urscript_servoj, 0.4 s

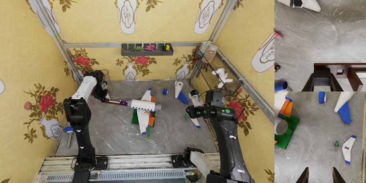R joints -11 56 66 -67 -12 -18, 234 -315 250, 56 10 -82, 18 -98 0, 39. L joints -4 122 115 -83 0 7, 407 276 149, 1 -1 -100, -19 -98 1, 25. Camera -109 17 849, 64 -1 -77, -2 -100 0
servoj([-0.1907, 0.9834, 1.1500, -1.1753, -0.2094, -0.3172]) # right
rq_move(149) # right
servoj([-0.0695, 2.1246, 2.0012, -1.4513, 0.0080, 0.1251]) # left
rq_move(186) # left

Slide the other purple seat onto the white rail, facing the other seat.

rq_move(147) # right
servoj([-0.1351, 2.1078, 1.9748, -1.4405, 0.0171, 0.0677]) # left
rq_move(201) # left
